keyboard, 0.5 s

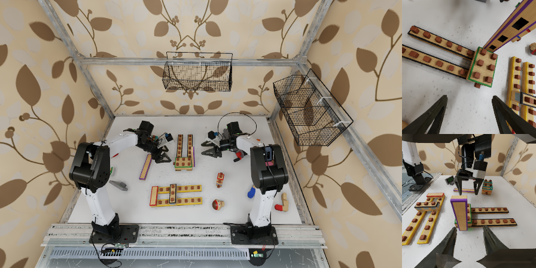R 12 721 480, -94 33 1, 0 -1 100, 48. L -184 781 481, 63 77 4, 32 -21 -92, 80. Camera 867, 0 78 63, 100 0 0

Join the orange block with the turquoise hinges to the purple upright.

R> a15 r6 s8 q1 l5 z9 L> a25 r27 w11 k8 q21 j10 z12
